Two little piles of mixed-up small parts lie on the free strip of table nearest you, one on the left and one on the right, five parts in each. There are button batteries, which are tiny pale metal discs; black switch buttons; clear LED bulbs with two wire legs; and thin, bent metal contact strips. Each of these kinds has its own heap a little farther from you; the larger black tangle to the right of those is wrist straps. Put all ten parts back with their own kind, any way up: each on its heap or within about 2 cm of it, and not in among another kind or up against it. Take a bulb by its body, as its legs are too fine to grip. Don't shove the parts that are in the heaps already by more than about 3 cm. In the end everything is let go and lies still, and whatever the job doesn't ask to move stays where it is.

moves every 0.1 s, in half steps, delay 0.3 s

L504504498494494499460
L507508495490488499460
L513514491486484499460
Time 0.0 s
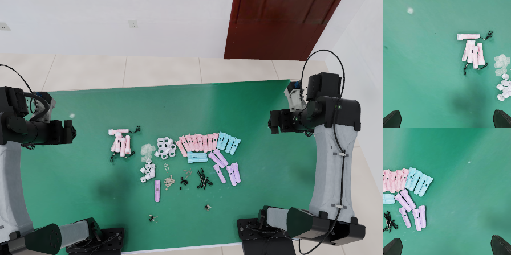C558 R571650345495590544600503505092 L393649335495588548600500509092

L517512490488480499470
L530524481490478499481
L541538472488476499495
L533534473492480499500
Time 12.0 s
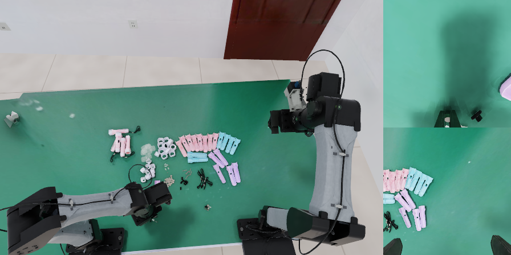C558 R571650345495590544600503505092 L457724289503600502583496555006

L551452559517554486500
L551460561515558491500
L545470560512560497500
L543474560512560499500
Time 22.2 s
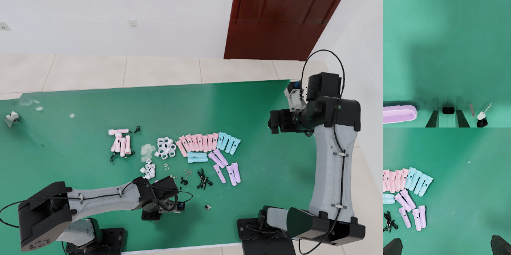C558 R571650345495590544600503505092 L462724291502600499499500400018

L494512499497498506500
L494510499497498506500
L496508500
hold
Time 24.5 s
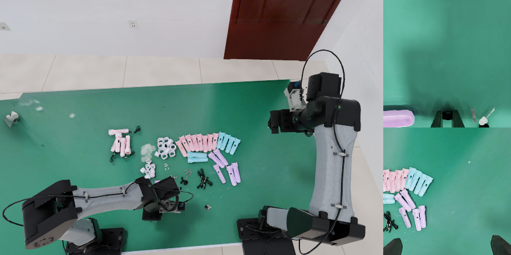C558 R571650345495590544600503505092 L462724292502600500500500400011

L565458552511530491500
L563474556506532499500
L563480560506532503500
L567478560506534501500
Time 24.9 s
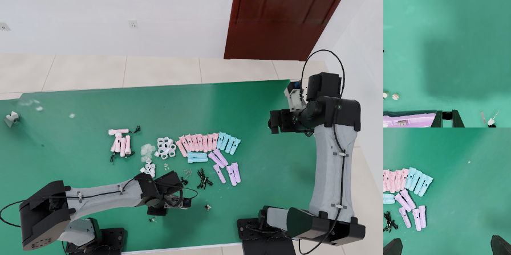C558 R571650345495590544600503505092 L472718297510599504490505401011

L569476561506536501500
L557476553506532499500
L555480553506530501500
L552482549504530500500
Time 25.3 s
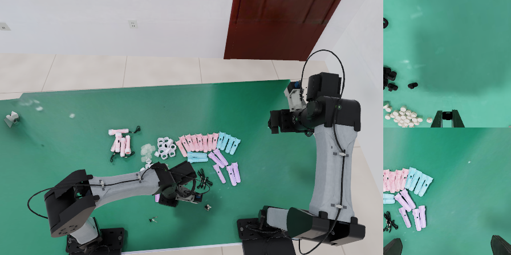C558 R571650345495590544600503505092 L482718305508600503476504403011

L544482544504524500500
L533490537502522502500
L527496533502522502500
L527502533502520502500
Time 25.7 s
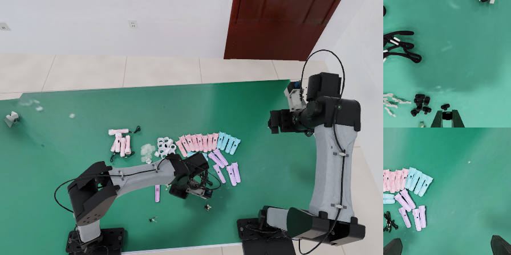C558 R571650345495590544600503505092 L491719312506600502463504407011

L516494524502516502500
L510494519502512500500
L507494515502512500500
L505498514502510502500
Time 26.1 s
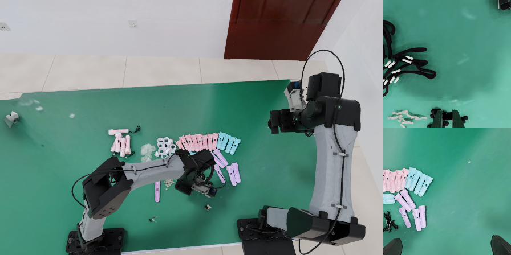C558 R571650345495590544600503505092 L494722315503600500456501410011

L503498514500510502500
L503498514500508502500
L503496514500506502500
L503494512
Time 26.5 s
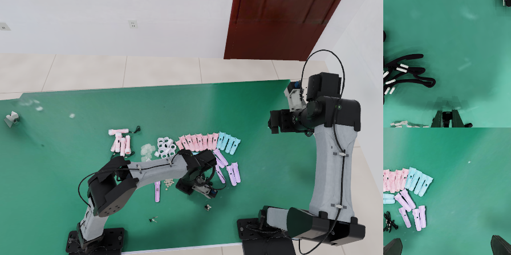C558 R571650345495590544600503505092 L494724315500600498452499412011

L503492512
L501492512
L501492512
L501492510
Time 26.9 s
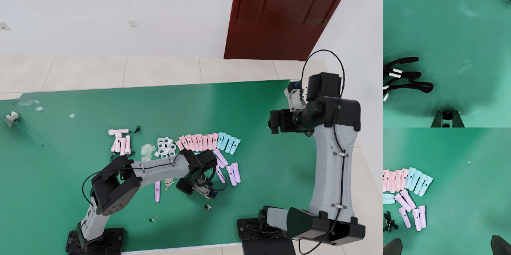C558 R571650345495590544600503505092 L494725315499600498451497413011

L501492510
L501492510
L501492512
L501492508
L501492506
L502492502
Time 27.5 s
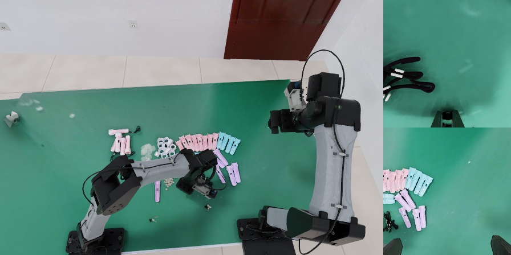C558 R571650345495590544600503505092 L494725316499600498451498413011

L502494502
hold
hold
hold
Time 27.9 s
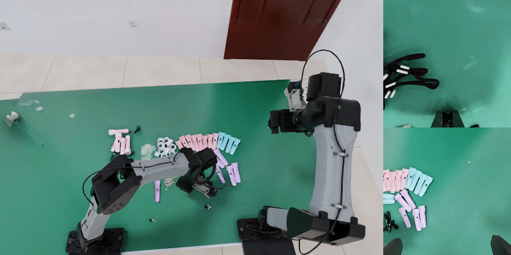C558 R571650345495590544600503505092 L494725316499600498450498413011

hold
L500498500502500500507
L500498500502500500507
hold
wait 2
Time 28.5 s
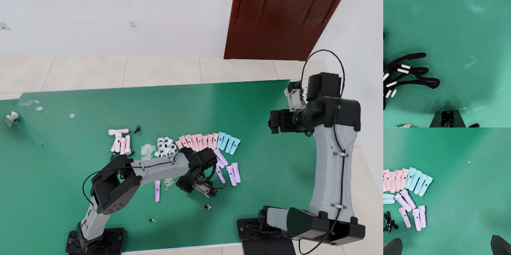C558 R571650345495590544600503505092 L494724316499600498450498413017

hold
L504488498502500496500
L506480501503500494500
L500460496505490488500
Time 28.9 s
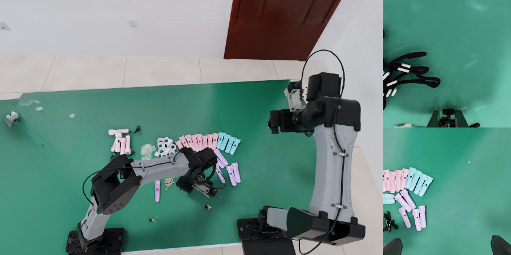C558 R571650345495590544600503505092 L494724317499600499450498413017

L497440490508480483500
L473442467506468482500
L456456450501458484500
L454480452497462492500
L455494446495460493500
L451500439495458493500
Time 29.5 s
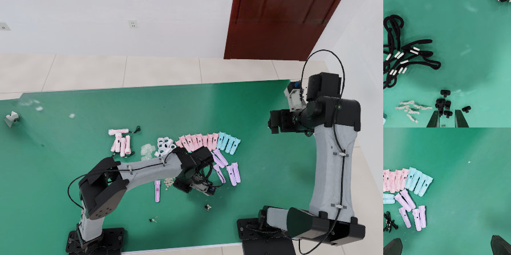C558 R571650345495590544600503505092 L490717314506600503461505408017

L453498441492464495500
L455494442495462493500
L452498437495458493500
L455500442494462495500
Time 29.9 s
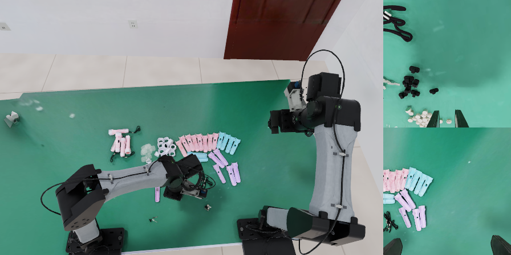C558 R571650345495590544600503505092 L482716306506600503478504403017

L455500444495460493500
L453504445495458493500
L460504452494466495500
L468504459494468495500
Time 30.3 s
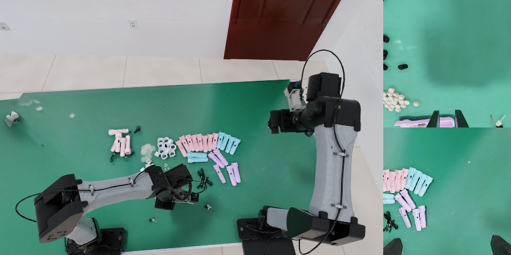C558 R571650345495590544600503505092 L474716299508600503496504400017

L469506461496472498500
L467508461496474498500
L478506472496480498500
L480510478496482500500
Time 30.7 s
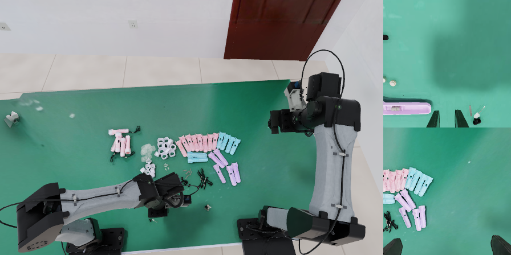C558 R571650345495590544600503505092 L468716292508600503511502401017

L480512478496484502500
L480514476496486502500
L482512478498486500500
L484510482498490500500
